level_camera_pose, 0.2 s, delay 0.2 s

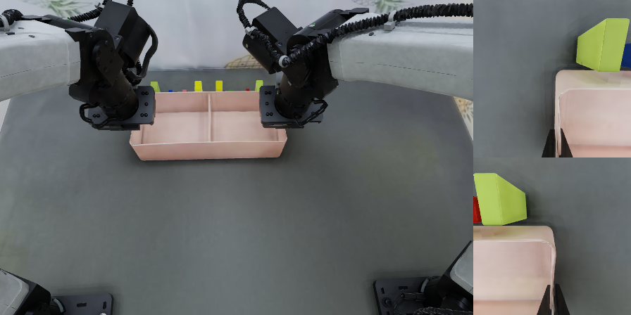R 103 521 329, -1 98 19, 100 0 4, 2. L -175 520 320, -1 98 20, 100 0 4, 2. Camera 571, 3 90 44, 100 -3 0
R526630332499598519600500504002 L456630330499598520600500504002

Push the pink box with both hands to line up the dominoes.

R527630322500598521600499504000 L457630319500598521600499504000
